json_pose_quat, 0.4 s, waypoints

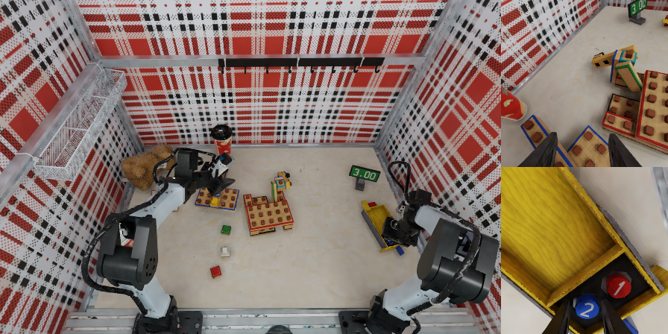R 261 -439 37, 16 -7 -99, -44 -90 -1, 31. L 434 134 181, 51 -69 -51, -84 -52 -15, 47. Camera -122 57 899, 64 0 -77, -1 -100 -1
{"right": {"position": [0.261, -0.439, 0.037], "rotation": [0.014, 0.971, -0.225, 0.085], "gripper": 0.031}, "left": {"position": [0.434, 0.134, 0.181], "rotation": [0.182, 0.739, -0.457, 0.460], "gripper": 0.047}}

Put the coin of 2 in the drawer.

{"right": {"position": [0.249, -0.440, 0.079], "rotation": [0.022, 0.980, -0.189, 0.062], "gripper": 0.028}, "left": {"rotation": [0.182, 0.740, -0.456, 0.460], "gripper": 0.048}}
